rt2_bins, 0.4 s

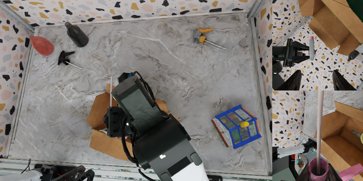R 206 -55 352, 14 71 -69, 16 -71 -69, 30. L 69 1 365, 78 -46 -43, 5 73 -68, 53. Camera 146 -210 844, 27 18 -95, 4 -98 -17

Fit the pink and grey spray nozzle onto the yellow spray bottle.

0 115 133 123 132 142 127 255 128 128 128 128 129 126 107
